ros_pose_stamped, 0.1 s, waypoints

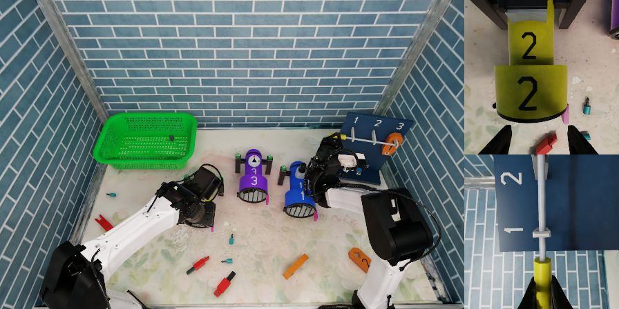R 503 -306 215, 85 -53 1, 1 0 -100, 15. L 266 143 126, 33 -3 -94, -9 -100 0, 56. Camera -106 45 886, 63 0 -78, -1 -100 0
right_pose: {position: {x: 0.5031, y: -0.3063, z: 0.2145}, orientation: {x: -0.340, y: 0.618, z: -0.620, w: 0.345}}
right_gripper: {position: 0.0152}
left_pose: {position: {x: 0.2657, y: 0.1432, z: 0.1264}, orientation: {x: 0.985, y: -0.044, z: 0.168, w: 0.010}}
left_gripper: {position: 0.0555}

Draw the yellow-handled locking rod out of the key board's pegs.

right_pose: {position: {x: 0.5137, y: -0.2364, z: 0.2145}, orientation: {x: -0.343, y: 0.619, z: -0.618, w: 0.341}}
right_gripper: {position: 0.0000}
left_pose: {position: {x: 0.2361, y: 0.1935, z: 0.1164}, orientation: {x: 0.990, y: 0.004, z: 0.140, w: -0.014}}
left_gripper: {position: 0.0556}
